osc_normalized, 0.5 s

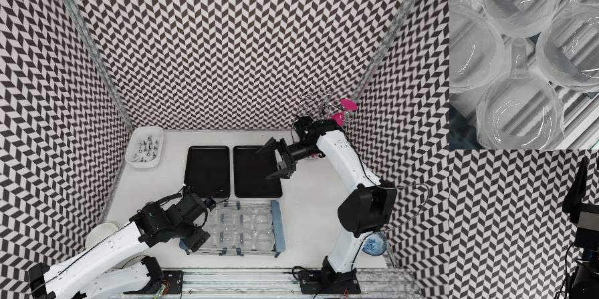R 303 -78 297, -19 92 -34, -95 -25 -16, 91. L 131 144 166, 25 -30 -92, -73 -68 2, 77. Camera -112 52 887, 63 0 -78, 0 -100 0

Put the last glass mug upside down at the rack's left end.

[0.000, 0.000, 0.000, 0.000, 0.000, 0.000, -0.99, -0.136, 0.171, 0.584, -0.060, -0.045, 0.001, -1.00]
